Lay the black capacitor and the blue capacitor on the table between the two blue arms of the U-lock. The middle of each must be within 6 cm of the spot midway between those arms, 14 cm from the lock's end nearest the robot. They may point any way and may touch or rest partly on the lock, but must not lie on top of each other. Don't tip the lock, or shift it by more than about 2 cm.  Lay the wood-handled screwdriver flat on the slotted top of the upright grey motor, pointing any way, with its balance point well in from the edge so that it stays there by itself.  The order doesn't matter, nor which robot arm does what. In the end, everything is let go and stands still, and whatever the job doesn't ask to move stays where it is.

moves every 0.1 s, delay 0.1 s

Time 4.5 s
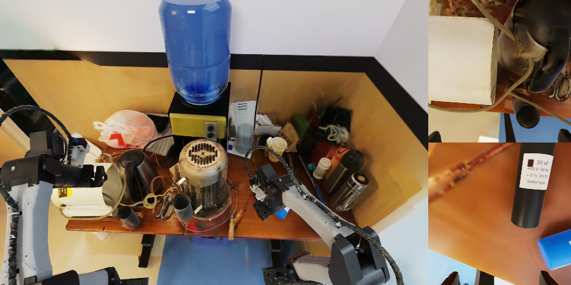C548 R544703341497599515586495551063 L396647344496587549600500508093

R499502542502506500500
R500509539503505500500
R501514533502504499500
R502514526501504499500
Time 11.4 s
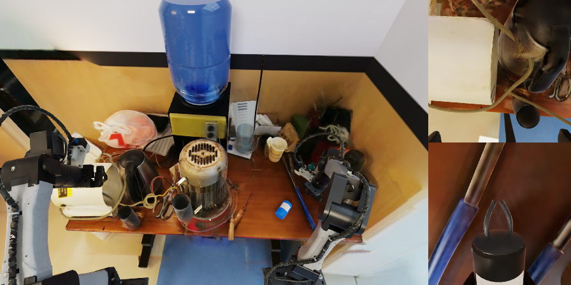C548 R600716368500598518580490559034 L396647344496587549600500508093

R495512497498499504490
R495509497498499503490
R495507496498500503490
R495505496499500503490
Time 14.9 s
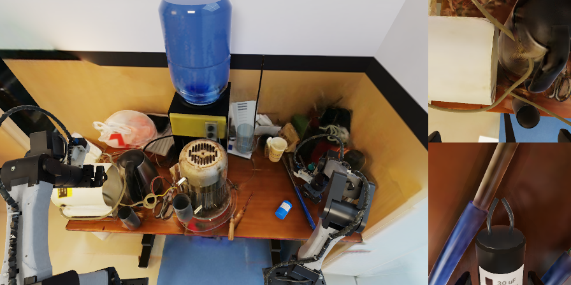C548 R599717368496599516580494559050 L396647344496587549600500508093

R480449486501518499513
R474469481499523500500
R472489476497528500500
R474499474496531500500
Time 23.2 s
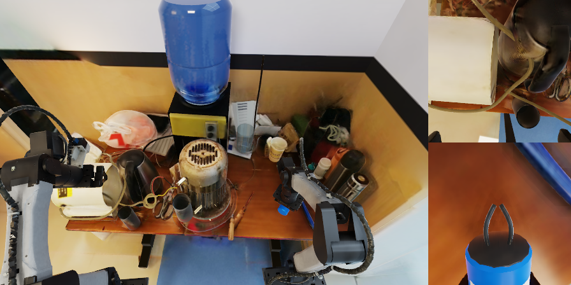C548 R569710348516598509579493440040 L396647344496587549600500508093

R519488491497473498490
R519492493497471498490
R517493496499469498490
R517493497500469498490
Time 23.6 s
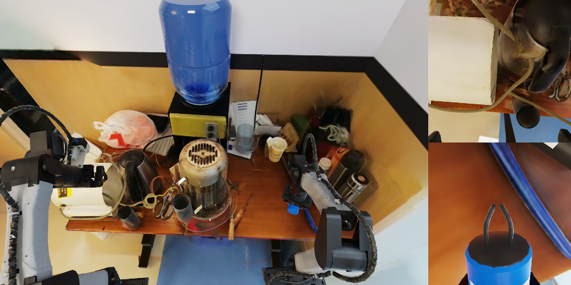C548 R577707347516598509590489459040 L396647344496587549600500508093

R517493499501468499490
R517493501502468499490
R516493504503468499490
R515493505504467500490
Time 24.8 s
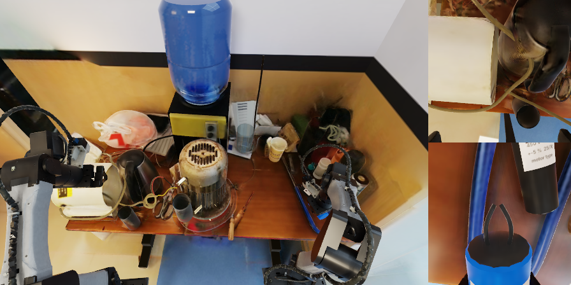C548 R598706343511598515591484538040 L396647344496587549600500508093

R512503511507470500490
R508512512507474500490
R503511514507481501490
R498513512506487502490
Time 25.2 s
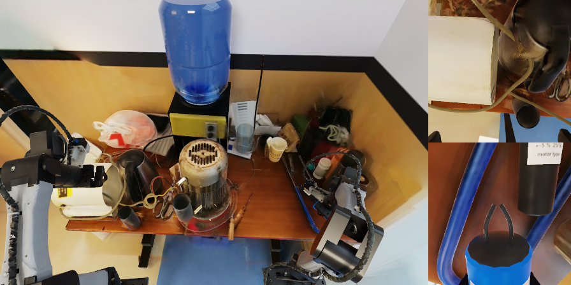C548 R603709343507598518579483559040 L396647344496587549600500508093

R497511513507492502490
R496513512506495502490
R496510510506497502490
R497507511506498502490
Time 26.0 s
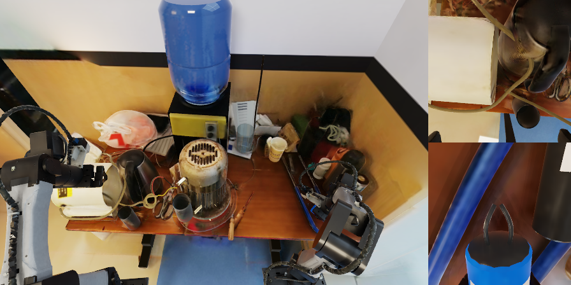C548 R603717343507598520574482565040 L396647344496587549600500508093

R495505509505499503490
R495502509505499503490
R495501508505499503490
R495501507504499503490
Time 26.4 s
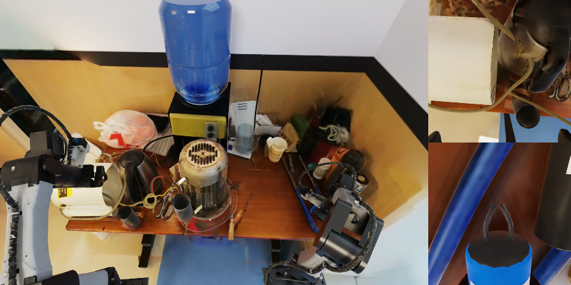C548 R604719344507598520573481565040 L396647344496587549600500508093

R494501507504499503490
R494501506504499504490
R494501506504499504490
R494501506503499504490
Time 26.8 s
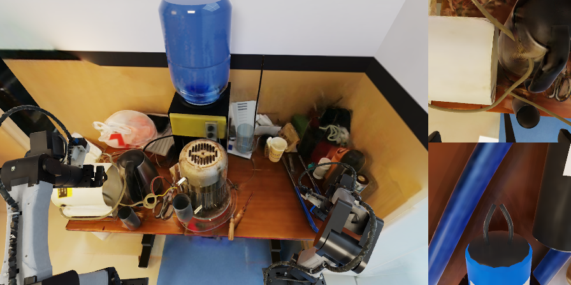C548 R604719344507598521573481565040 L396647344496587549600500508093

R494501506503499503490
R494501506503499503490
R494501506503499503490
R494501505503499503490
R494501505503499503490
R495501505503499503490
R495501504503499503490
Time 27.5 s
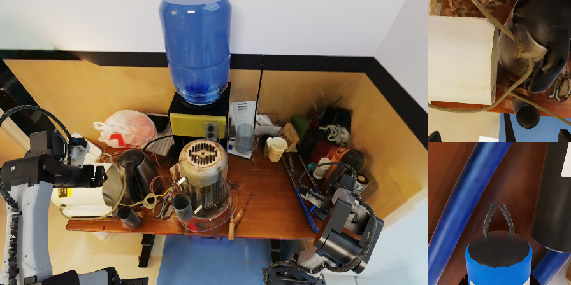C548 R604719345507597522573480565040 L396647344496587549600500508093

R495501504502499503490
R494501504502499503490
R494500504502499503490
R495500503502499503490
R495501503502499503490
R494501503502499503490
R497500502502499503514
R500500500502499503512
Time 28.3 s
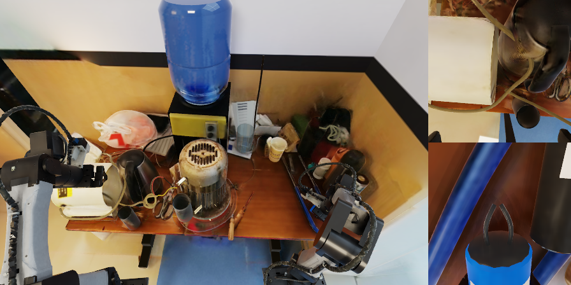C548 R604719345507597522573480565040 L396647344496587549600500508093

R500500501502499503511
R498500501502499503500
R494485502502499503500
R491471500503499503500
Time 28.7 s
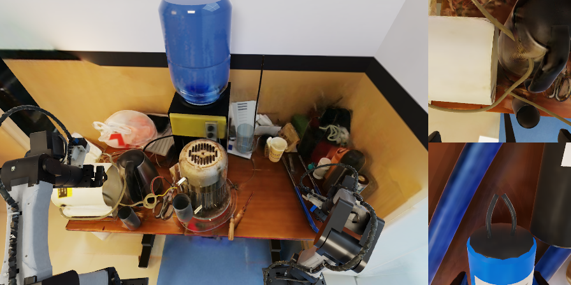C548 R605719344507597522574481565051 L396647344496587549600500508093

R479453499504501504500
R468438498505503505500
R456450497505506509500
R446470495504508513500
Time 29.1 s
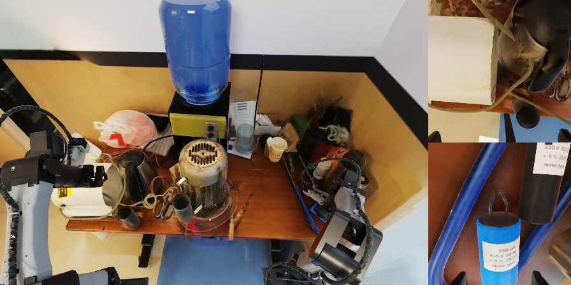C548 R602707344508596525574477564051 L396647344496587549600500508093

R442488492502511515500
R456495493501510513500
R457497494502512513500
R456497496504513512500
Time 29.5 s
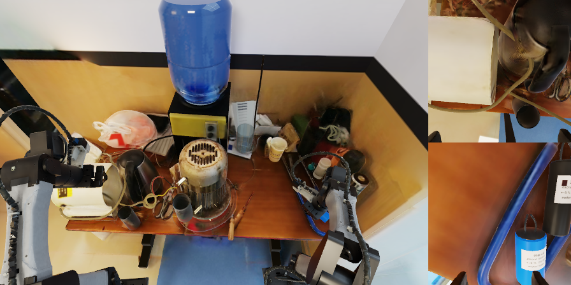C548 R588702343501596527579482559051 L396647344496587549600500508093

R448496497506513513500
R460495498506511511500
R462494499505513511500
R459496499505514512500
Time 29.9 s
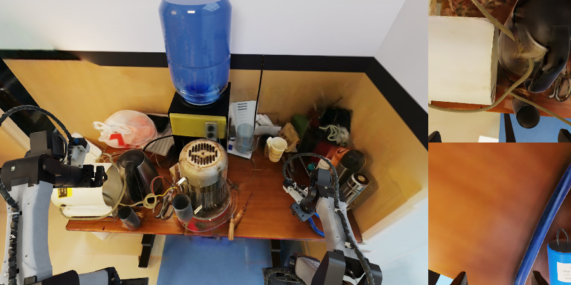C548 R576702341497595530584486552051 L396647344496587549600500508093

R450496499506514512500
R464495499506513510500
R467494500507516509500
R466495501508517509500
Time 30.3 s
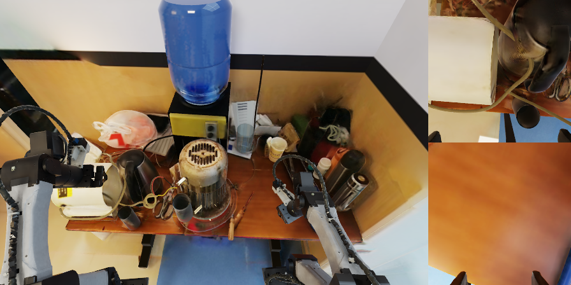C548 R562703340491594533589492546051 L396647344496587549600500508093

R457495499510517510500
R470494502509516508500
R472493502510518508500
R470493501512520509500
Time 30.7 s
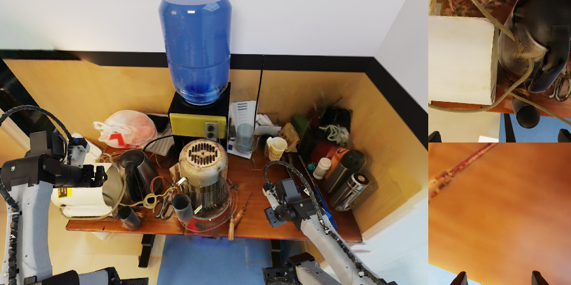C548 R550703337488591539593496538051 L396647344496587549600500508093

R462494498514519509500
R462493496516521510500
R464492497517524511500
R471491499517524511500
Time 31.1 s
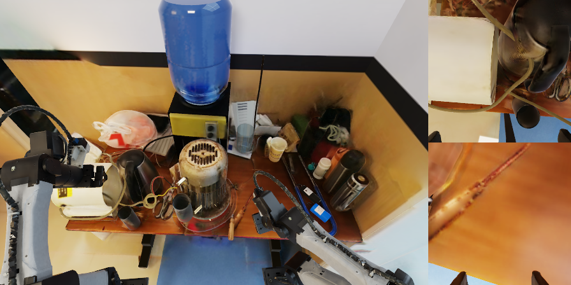C548 R537704333487587548595497531051 L396647344496587549600500508093

R472491499519526511500
R472492497520527510500
R475491497519523510500
R478488499519523511500
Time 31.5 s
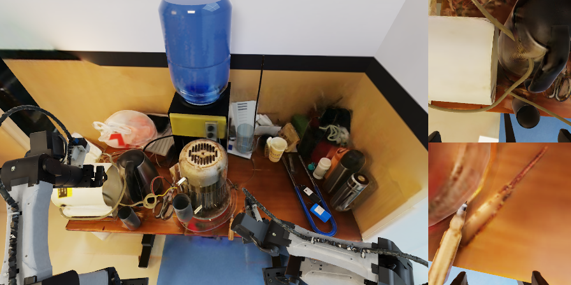C548 R526705327491580560598497518051 L396647344496587549600500508093

R479483502519522512500
R477481501518519512500
R481483501515516510500
R487484502513513509500
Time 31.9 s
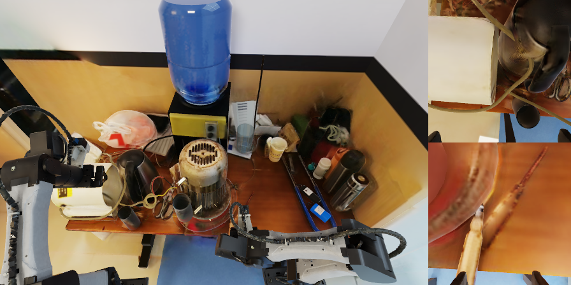C548 R519706325497571570600500504051 L396647344496587549600500508093

R491485501511511507500
R492486501510509505500
R492487500509507504500
R493488500509506503500
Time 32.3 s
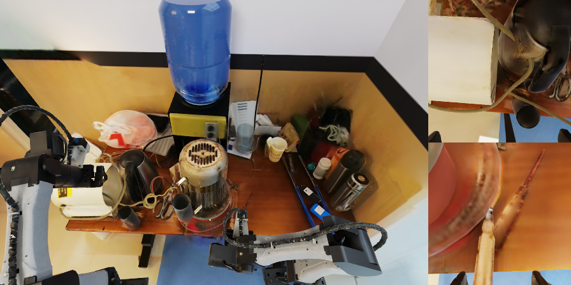C548 R516705324501566575600505495051 L396647344496587549600500508093

R493488500509506503500
R493488500508505502500
R495488501507504502500
R498488502506503502500
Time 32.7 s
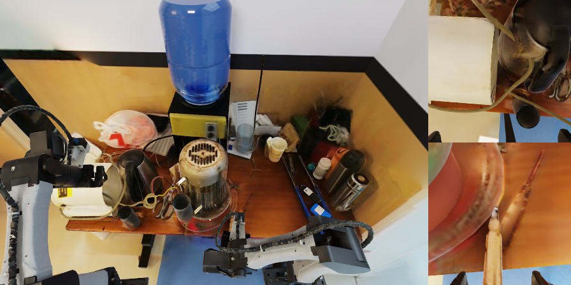C548 R513705323503563577599506491051 L396647344496587549600500508093

R501488503505502501500
R500488503505501500500
R500489503505500500500
R499489502505500500500
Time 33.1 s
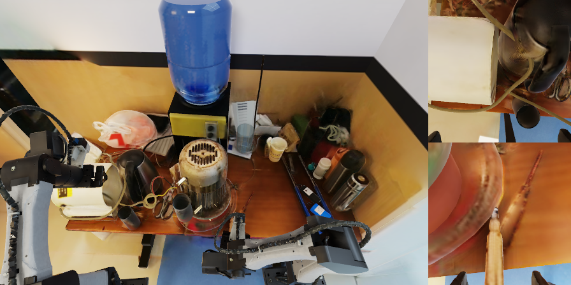C548 R513705323504562578599508489051 L396647344496587549600500508093

R499489502505500500500
R499489502504500500500
R500489503504500500500
R500489503504500500500
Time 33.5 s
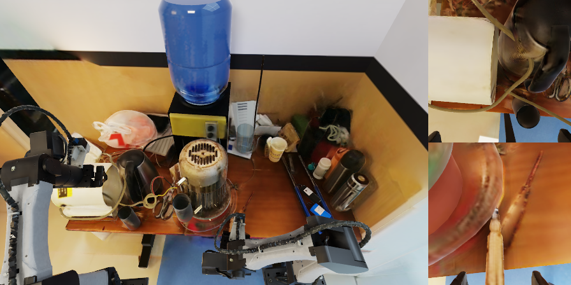C548 R513705323504562578599508489051 L396647344496587549600500508093

R500489502504500500500
R500489502504500500500
R500489503504500500500
R500489503504500500500
R499498505504500500500
R498506507504500500500
R497515509504500500500
R498521511504500499500
R497513509504500500500
R495510509504500501500
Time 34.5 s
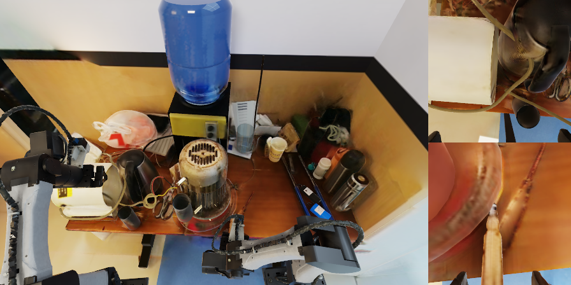C548 R513711324505562578599507489051 L396647344496587549600500508093

R494507508504499502500
R497509509504500501500
R499507508504500500500
R497505507504500500500
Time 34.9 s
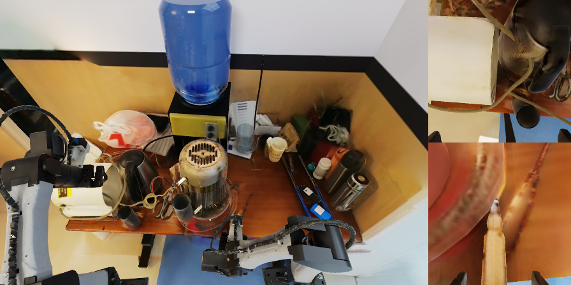C548 R512716325504562578599508489051 L396647344496587549600500508093

R498504506504499500500
R499503506504499500500
R500503507504500499500
R499503507504500499500
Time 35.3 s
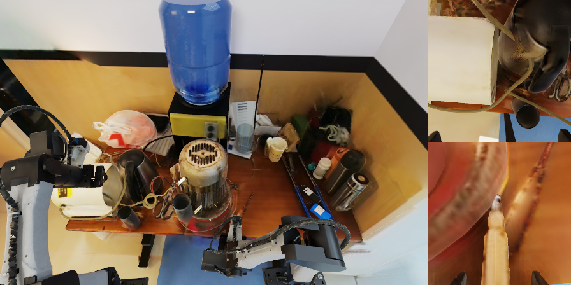C548 R512719326503562578599508489051 L396647344496587549600500508093

R500501506504500499500
R500500504503500500500
R501500503
R501500502
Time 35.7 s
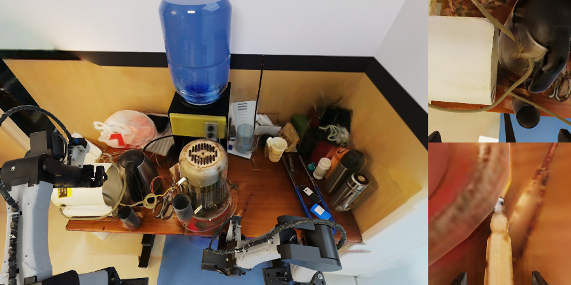C548 R511720327503560580599508490051 L396647344496587549600500508093

R502500502
R502500501
R502500501
R502500501
R502500501
R502500501
R502500501
R502500501
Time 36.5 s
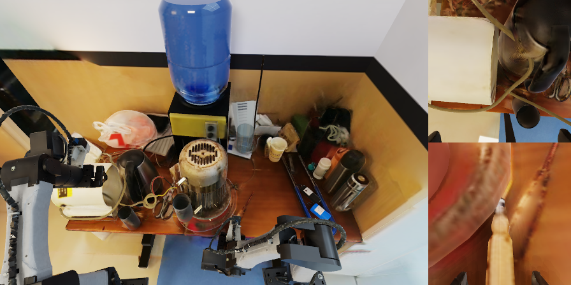C548 R511720327503560580599509490051 L396647344496587549600500508093

R502500501
R502500501
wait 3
R501500500500500500460
R501500500500500499460
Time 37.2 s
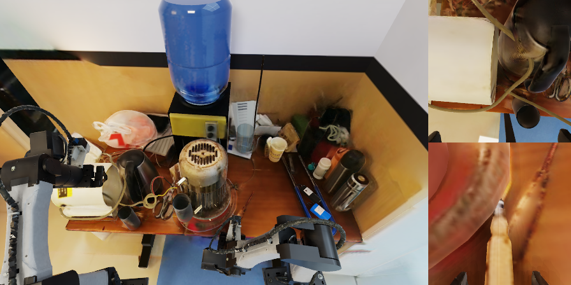C548 R511720328503559580599509490042 L396647344496587549600500508093

R500499500500500500467
R499499500500500500480
R499499500500500500480
R499499500500500500480
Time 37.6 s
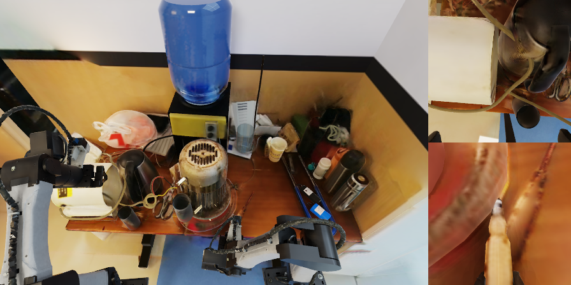C548 R512720328504559580599508490021 L396647344496587549600500508093

R506498498500501500490
R512497497500503500490
R520496496500504500490
R526494494500504499490
R524477495500501499490
R517459496501497500490
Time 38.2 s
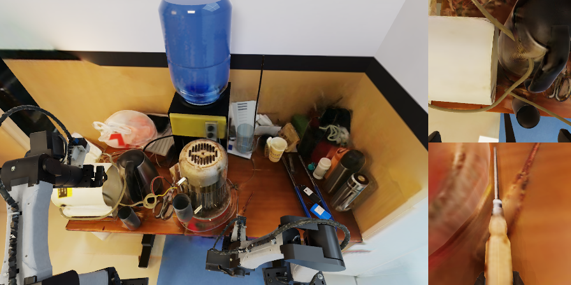C548 R517719327507559581599507486021 L396647344496587549600500508093

R509439498502493501490
R507430498503490499490
R506426499504488496490
R505424499505486494490
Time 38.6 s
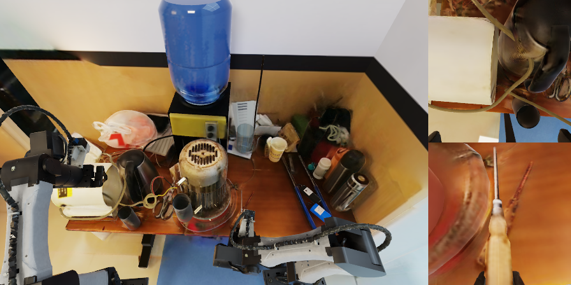C548 R520703327500558581599514491021 L396647344496587549600500508093

R507424500506486493490
R508423500506486492490
R509422500507486493490
R509421501507486494490
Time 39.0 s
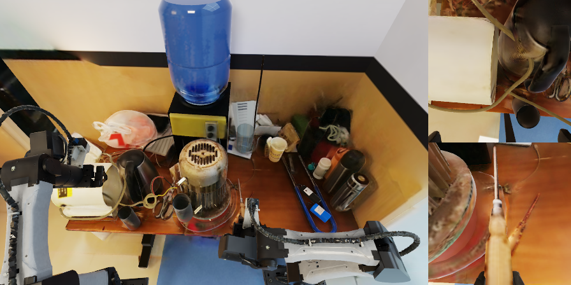C548 R519681327490556582599514503021 L396647344496587549600500508093

R510421501507486495490
R510422501507486495490
R510423500507486496490
R510425500506487497490
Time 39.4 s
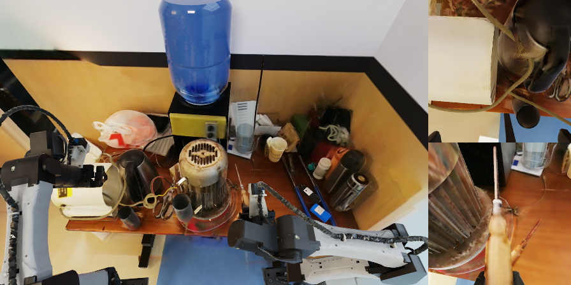C548 R520657327480552583598511517021 L396647344496587549600500508093

R510425499505486498490
R509426498504486498490
R502430500503484498490
R496432502503482498490
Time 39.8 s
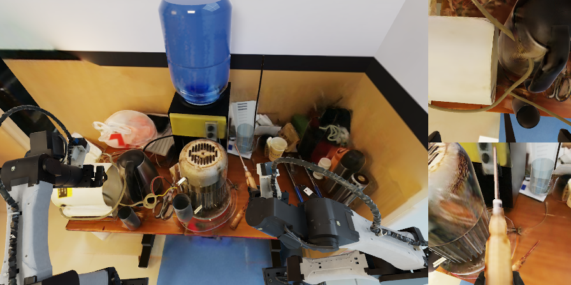C548 R523633328470547583595511528021 L396647344496587549600500508093

R482452509501480497490
R468470512499478497490
R459482514498476498490
R450484514498475501490
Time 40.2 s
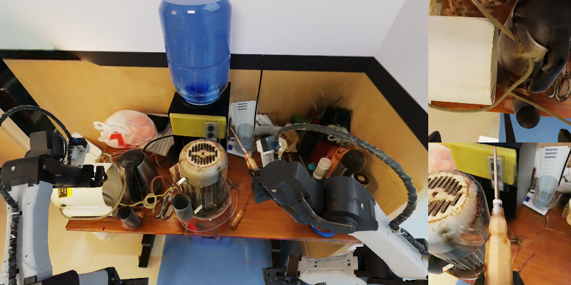C548 R520620334465550580593505537021 L396647344496587549600500508093

R448482514500475505490
R447481513501476507490
R462476506503481510490
R461473507503482510490
